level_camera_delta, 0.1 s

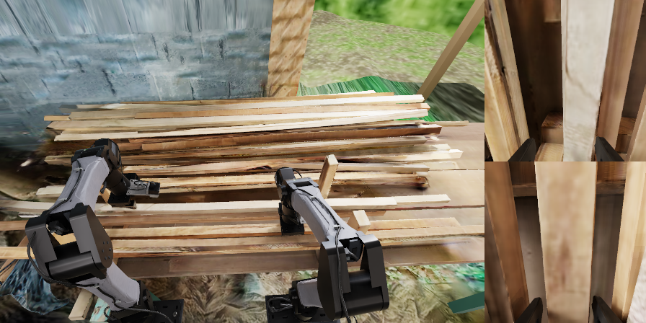R 159 729 350, 13 99 7, 3 6 -100, 46. L -364 669 424, 7 99 15, 3 15 -99, 53. Camera 807, 0 75 66, 100 0 0

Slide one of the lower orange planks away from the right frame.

R500507503495500499499 L503501494498500497499
